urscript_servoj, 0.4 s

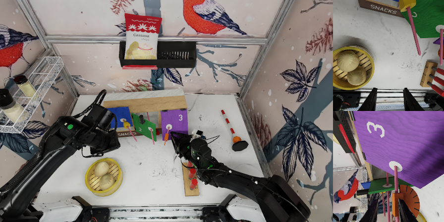R joints 38 69 23 35 2 92, 301 -77 187, 79 58 -21, -19 -10 -98, 28. L joints -31 71 80 -78 2 -45, 216 168 249, 28 -19 -94, 21 -94 25, 35. Camera -116 -31 883, 63 -2 -77, -1 -100 2
servoj([0.6686, 1.2048, 0.3928, 0.6141, 0.0292, 1.6006]) # right
rq_move(177) # right
servoj([-0.5458, 1.2399, 1.4007, -1.3685, 0.0275, -0.7869]) # left
rq_move(156) # left

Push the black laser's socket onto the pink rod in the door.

servoj([0.6047, 1.0526, 0.3218, 0.5009, -0.0539, 1.5775]) # right
rq_move(176) # right
servoj([-0.2834, 1.1602, 1.2527, -1.3679, 0.1968, -0.4871]) # left
rq_move(153) # left
